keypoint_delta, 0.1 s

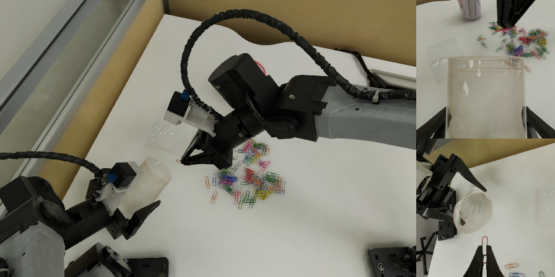R -30 458 179, -73 64 -23, 12 46 88, 6. L -123 507 131, 61 54 57, 67 2 -74, 83. Camera 592, 2 90 44, 100 -2 0

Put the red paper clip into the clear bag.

R489488499493491504490487496 L501501499498499502505500496
